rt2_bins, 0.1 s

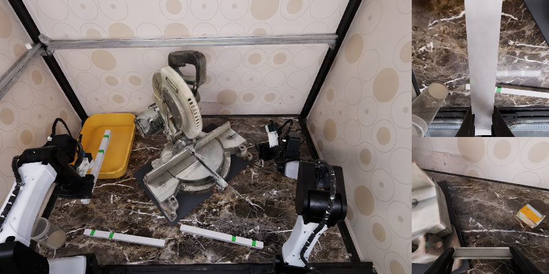R 485 -317 99, 83 27 -48, 29 -96 -3, 65. L 217 332 180, 7 1 -100, -2 -100 -1, 20. Camera -129 -65 882, 64 0 -77, -1 -100 -1

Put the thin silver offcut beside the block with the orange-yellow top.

0 131 122 126 128 128 120 190 119 121 129 128 128 120 255
